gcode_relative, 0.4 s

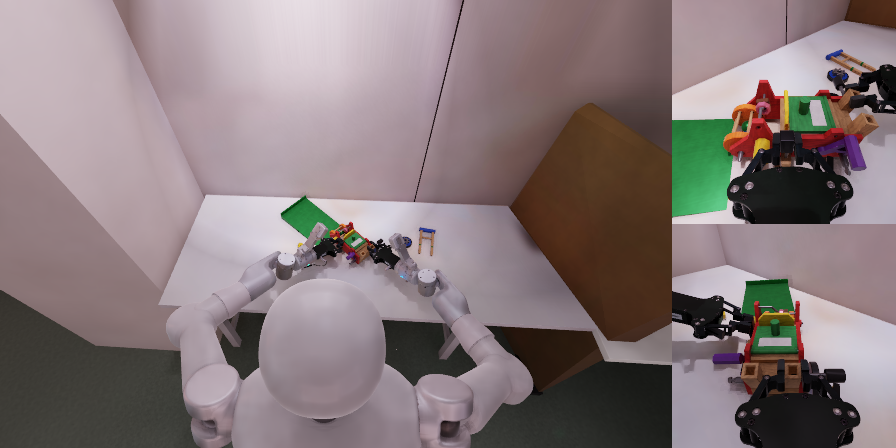R 603 -129 80, 71 67 -22, 69 -73 -1, 18. L 626 1 74, 65 -70 -30, -73 -68 0, 16. Camera -122 -31 1109, 63 4 -78, 4 -100 -1

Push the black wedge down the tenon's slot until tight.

T1 G91 G1 X0.2 Y0.3 Z0.5 A0.0 B0.0 C0.0 S3.6
T2 G91 G1 X0.4 Y-0.2 Z-7.9 A0.1 B0.0 C0.0 S0.6
